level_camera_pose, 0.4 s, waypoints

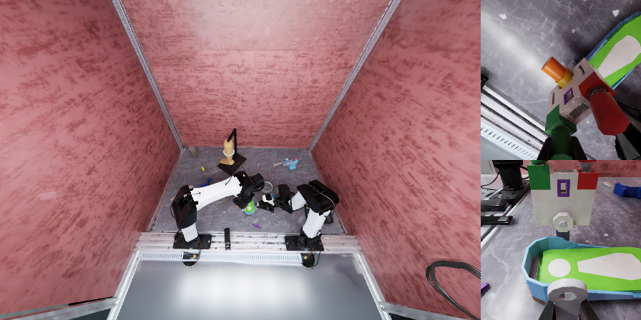R 123 829 325, -97 25 -7, -8 -1 100, 18. L 29 731 292, 3 100 -1, 68 -1 74, 16. Camera 873, 1 77 64, 100 -1 0
R531707331403525493492499600018 L507683323503600499568499574016

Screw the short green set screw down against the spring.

R531707331403525493492499600000 L506684323501600499600499509000
